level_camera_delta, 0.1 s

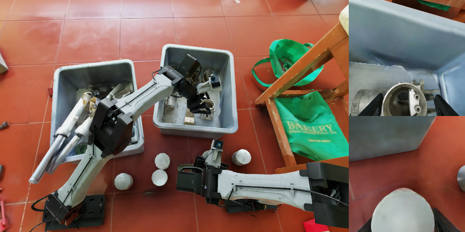R 170 691 95, 21 83 52, 95 -5 -30, 69. L 168 641 314, 77 61 -21, -7 -25 -97, 72. Camera 719, 4 92 38, 100 -5 0

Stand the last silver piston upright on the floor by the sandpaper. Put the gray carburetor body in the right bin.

R495489510509499500501 L501496505504499500500
